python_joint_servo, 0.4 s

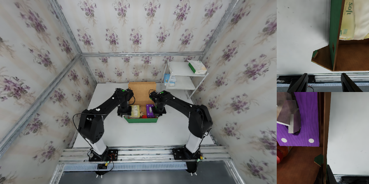R joints 34 109 87 -75 -5 33, 260 -112 88, -14 0 -99, 0 -100 0, 5. L joints -28 102 86 -82 5 -27, 249 153 120, -17 -1 -99, -3 -100 2, 57. Camera -56 59 788, 64 -1 -77, -2 -100 1
right.servo_j([0.587, 1.896, 1.512, -1.311, -0.083, 0.577])
right.gripper.move(0.005)
left.servo_j([-0.494, 1.784, 1.499, -1.431, 0.091, -0.465])
left.gripper.move(0.057)

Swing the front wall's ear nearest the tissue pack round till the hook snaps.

right.gripper.move(0.000)
left.servo_j([-0.490, 1.777, 1.493, -1.403, 0.080, -0.484])
